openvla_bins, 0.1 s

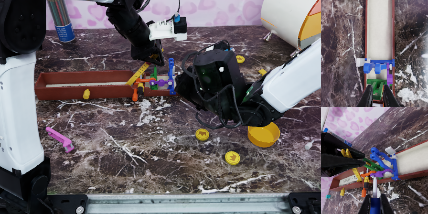R 53 -66 661, -40 -33 85, 73 44 52, 12. L -1 -127 721, 50 49 71, 3 81 -58, 17. Camera 540, -2 -70 -72

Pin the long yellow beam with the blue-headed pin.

128 128 128 128 128 128 18 126 127 127 128 128 129 67
